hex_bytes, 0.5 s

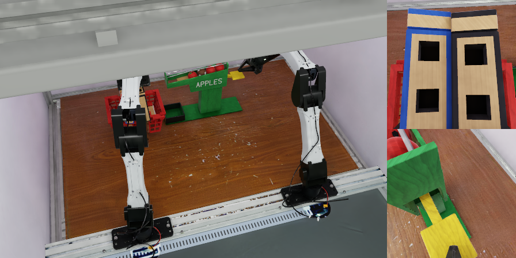R 208 961 1206, -69 71 17, 25 1 97, 0. L -216 921 1062, -16 83 53, 97 2 26, 69. Camera 1164, 1 74 67, 100 -1 0

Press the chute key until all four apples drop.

800800800800800800FFF8007FC8047FD81C7F45A0
